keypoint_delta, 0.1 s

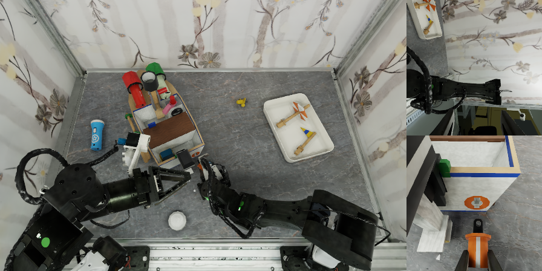R 4 800 265, -39 53 75, 89 0 46, 20. L -44 482 140, 94 17 30, 21 -97 -11, 54. Camera 858, 0 89 45, 100 0 0

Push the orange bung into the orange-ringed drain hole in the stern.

R499496503515496511479497492 L500500500501495499499504500
